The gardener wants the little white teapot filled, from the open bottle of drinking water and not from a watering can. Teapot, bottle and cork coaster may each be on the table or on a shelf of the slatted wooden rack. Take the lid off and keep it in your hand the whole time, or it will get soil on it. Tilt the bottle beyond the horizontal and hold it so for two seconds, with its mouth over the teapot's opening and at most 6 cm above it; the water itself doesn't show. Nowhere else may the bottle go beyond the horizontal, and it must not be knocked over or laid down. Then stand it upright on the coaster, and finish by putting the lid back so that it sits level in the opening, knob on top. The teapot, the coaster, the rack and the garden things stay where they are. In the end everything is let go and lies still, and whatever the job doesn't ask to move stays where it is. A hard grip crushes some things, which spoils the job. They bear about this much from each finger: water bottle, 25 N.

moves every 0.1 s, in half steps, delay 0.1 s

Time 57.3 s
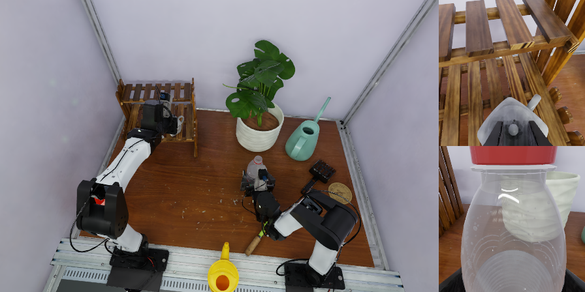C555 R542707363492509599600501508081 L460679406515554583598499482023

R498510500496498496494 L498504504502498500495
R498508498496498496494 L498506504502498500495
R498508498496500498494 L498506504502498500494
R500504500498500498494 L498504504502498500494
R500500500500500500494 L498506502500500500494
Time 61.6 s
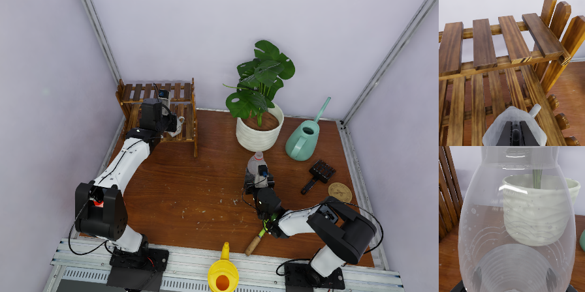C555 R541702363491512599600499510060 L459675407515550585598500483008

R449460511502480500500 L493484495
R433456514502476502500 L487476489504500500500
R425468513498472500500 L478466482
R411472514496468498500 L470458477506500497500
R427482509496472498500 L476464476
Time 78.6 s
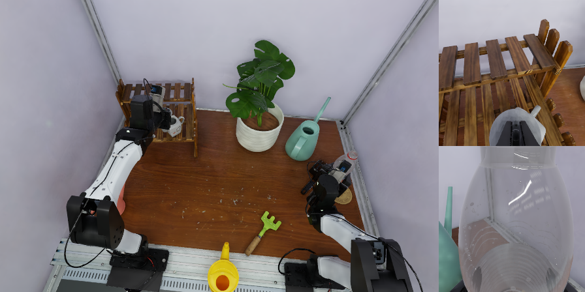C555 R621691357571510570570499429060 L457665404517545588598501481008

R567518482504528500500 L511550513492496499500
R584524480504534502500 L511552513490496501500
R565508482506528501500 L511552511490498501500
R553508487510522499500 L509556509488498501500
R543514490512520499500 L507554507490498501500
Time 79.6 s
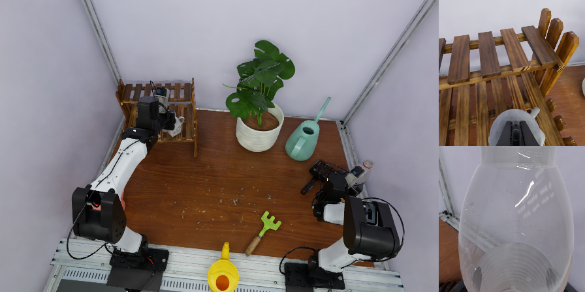C555 R640704355585514551553495415060 L459670406516547587598500481008

R507504487510508499500 L506544503490498501500
R504504484508508499500 L504544502490498501500
R504504484508508499500 L502538500492498501500
R504510482506506501500 L500524500
R504516482504506502500 L500506502
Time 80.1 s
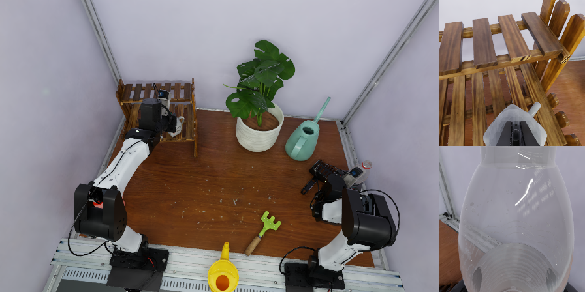C555 R641706356585512551552497415060 L459675406515550585598500482008

R504516480504506502500
R502514480504506502500
R502508480504506502500
R502504478504506502500
R502506478502506502500
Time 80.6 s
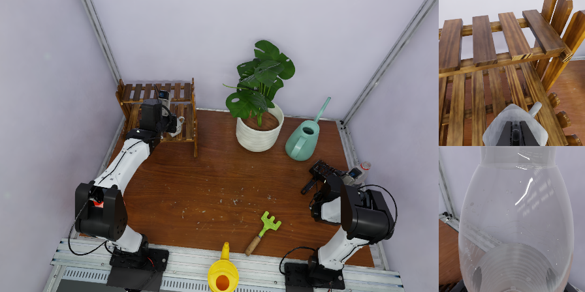C555 R641708356585511551552498415060 L459675406515550585598500483008

R502506478502506502500
R502508478500506502500
R502506480
R503504486
R503502490
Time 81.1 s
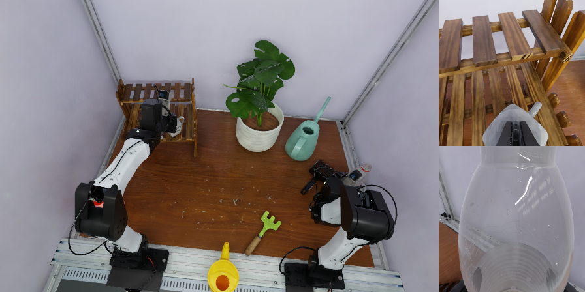C555 R641708354586511550551500414060 L459675406515550585598500483008

R501502494
R502504496
R502504496
R502502498
R500502498
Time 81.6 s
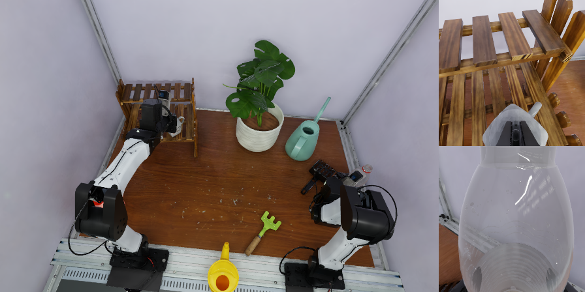C555 R641708354586511550550500413060 L459675406515550585598500483008

hold
hold
hold
hold
R500502502500500498531 L502502500
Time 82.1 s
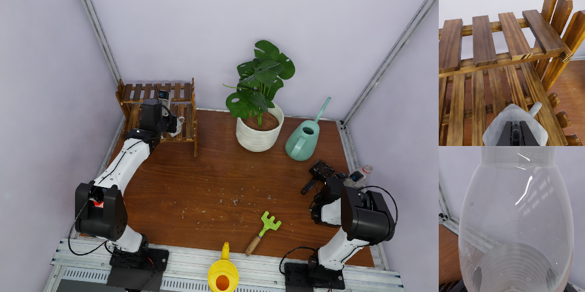C555 R641708353586511549549500413060 L459675406515550585598500483008

R498502502500500498531 L502502498
R498500502500500498518
hold
R475498490 L500504498498500500500
R452496478 L498508500
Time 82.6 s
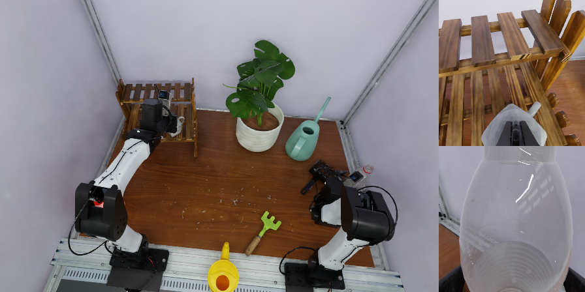C555 R641709353587512548549498413090 L460675406515550585598500482008

R458494480 L500508500
R460476480510500499500 L500512498
R468470479510504501500 L500512498496500500500
R464472475510504501500 L500514498
R466478479508502501500 L500516498
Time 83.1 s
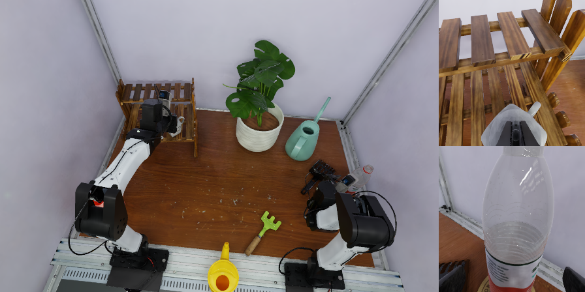C555 R633708349586512550550496414090 L460676407515551585598500482008

R480490482504504502500 L500514498
R485492485 L500516498
R487488489 L500518498
R483484490 L500518498494500501500
R485486489 L500520498
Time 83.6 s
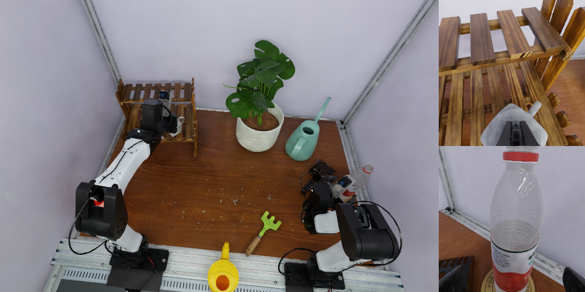C555 R628706346586511549550496413090 L460676407515551585598500482008

R485488489 L498518498
R485490489 L500516496
R487490489 L498516496
R491492493 L498516496
R495496494 L498514496
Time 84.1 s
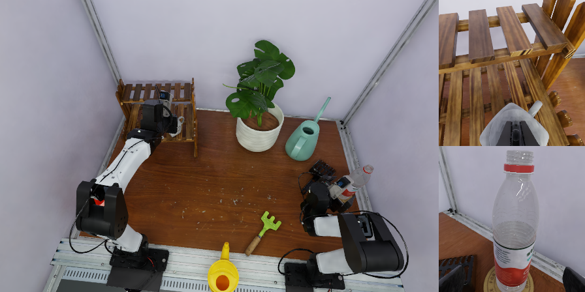C555 R626704345587511549550497413090 L460677407515552584598500482008

R496498496 L500514496
R496496498 L500514496
R496496500 L500512496
R498494500 L500508498
L500504498
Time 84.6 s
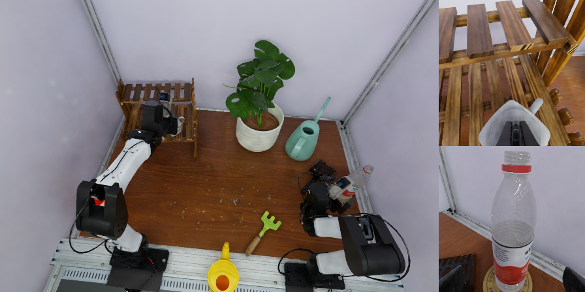C555 R625704344587511549549497413090 L460679406515552584598500482008

L500504498
L500504498
L500504498
L500504498
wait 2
L498504498
L498504498
hold
L500504498498500500514
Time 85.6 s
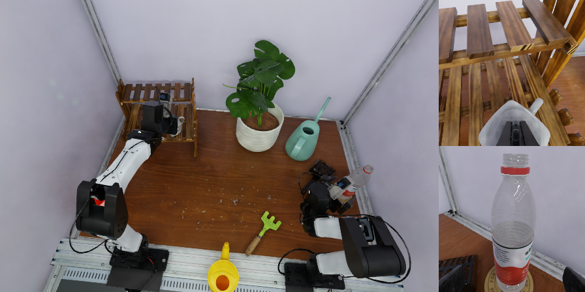C555 R625703344587511549549499413090 L460679407515552584598500482008

L500504498498500500514
L498502500498500500508
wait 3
L502490500
L502482500502500500500
L500466498508500499500
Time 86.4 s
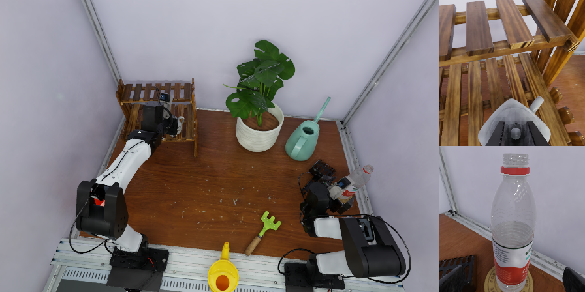C555 R625703344587511549549499413090 L460679406515553583598500482021

L498450498512500497500
L497432492512500497500
L496416484512500497500
L498406476512500497500
L497404472514500497500
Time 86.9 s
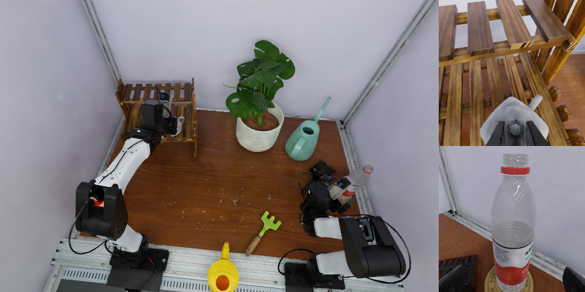C555 R625703344587511549549499413090 L459677405515554583598500482021

L498424478512500497500
L497446488510500499500
L497458494510500499500
L500460498510500499500
L500458498512500499500
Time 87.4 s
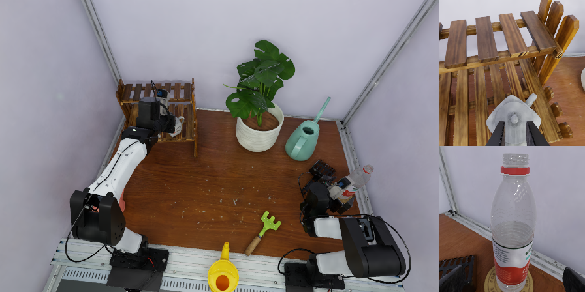C555 R625703344587511549549499413090 L459672402515553583598500483021

L500456500512500499500
L500458500512500499500
L500462500510500499500
L500478500508500499500
L500492502
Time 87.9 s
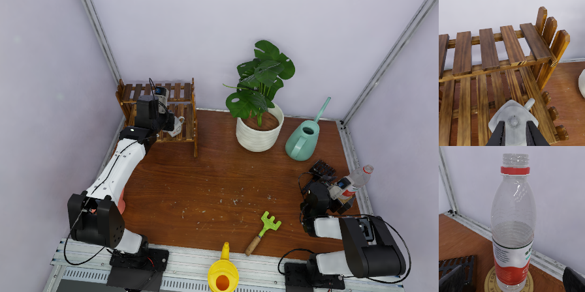C555 R625703344587511549549499413090 L459667402515550585598500482021

hold
L500504504
L500504502
L500506502
L500508500
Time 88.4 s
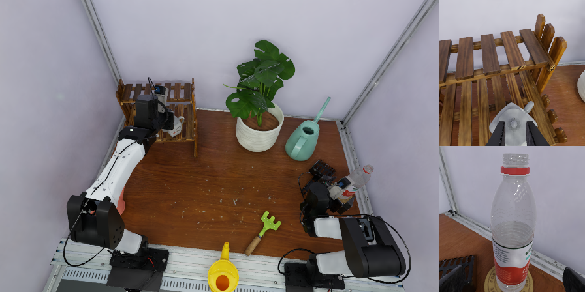C555 R625703344587511549549499413090 L459665402515548586598500482021

L500510500
L500510500
L500512498
L500512498
L500510498
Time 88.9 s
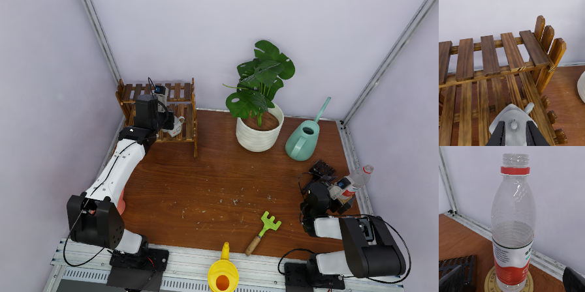C555 R625703344587511549549499413090 L459665402516548586598500482021

hold
hold
hold
hold
hold
